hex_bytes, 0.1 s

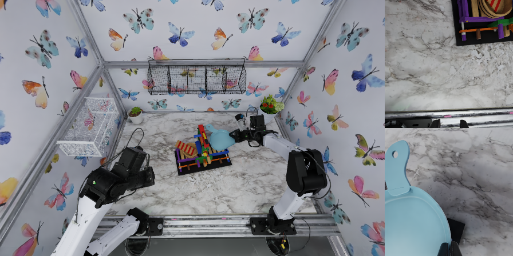R 225 753 563, -58 64 51, 80 31 52, 4. L -166 620 253, 22 87 43, 95 -29 9, 18. Camera 881, 0 78 63, 100 0 0

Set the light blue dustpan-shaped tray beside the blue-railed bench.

7EF80B8167FE805809FEF800800800800800800CE4
